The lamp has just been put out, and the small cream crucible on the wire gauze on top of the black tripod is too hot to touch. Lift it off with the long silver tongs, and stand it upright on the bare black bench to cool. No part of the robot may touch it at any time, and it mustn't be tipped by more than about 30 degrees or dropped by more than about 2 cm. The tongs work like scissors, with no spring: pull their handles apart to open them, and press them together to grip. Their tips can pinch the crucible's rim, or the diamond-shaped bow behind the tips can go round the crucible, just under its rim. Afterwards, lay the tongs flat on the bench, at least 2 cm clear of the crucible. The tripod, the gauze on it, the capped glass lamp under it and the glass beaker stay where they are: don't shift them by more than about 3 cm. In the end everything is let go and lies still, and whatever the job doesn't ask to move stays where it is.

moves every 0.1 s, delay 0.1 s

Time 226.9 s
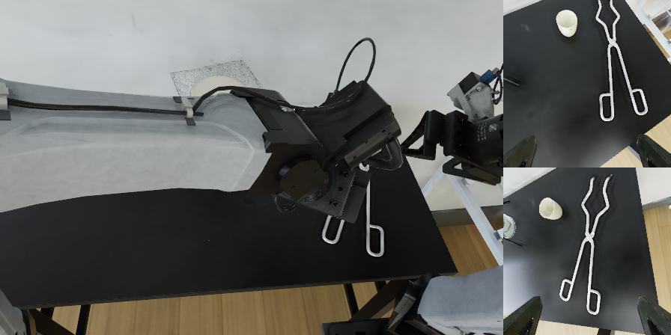C553 R570608339469587539593537491090 L525609326531582548590491457092

hold
hold
hold
hold
hold
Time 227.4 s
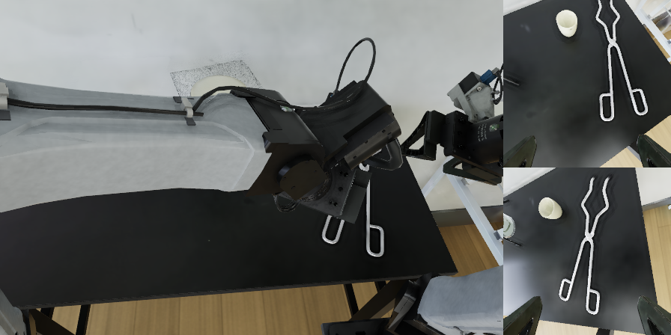C553 R570608339470587539593536491090 L525609326531582548590491457092

hold
hold
hold
hold
hold
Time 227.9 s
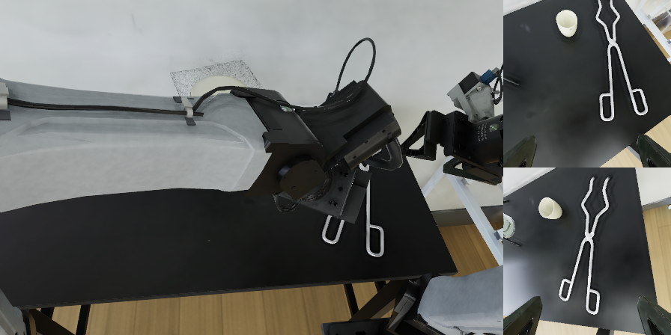C553 R570608339470587539593536491090 L525609326531582548590491457092

done
